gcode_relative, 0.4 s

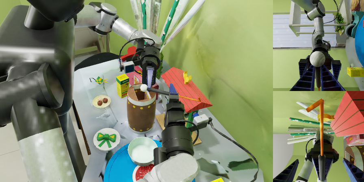R 391 -83 330, 27 96 7, 3 7 -100, 92. L 325 -31 329, -31 -95 0, -1 0 -100, 13. Camera 169 -611 851, 14 73 -67, 98 -19 0

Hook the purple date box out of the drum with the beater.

T1 G91 G1 X-3.6 Y-13.9 Z8.3 A0.0 B0.0 C0.0 S92.2
T2 G91 G1 X0.0 Y0.0 Z0.0 A0.0 B0.0 C0.0 S0.3
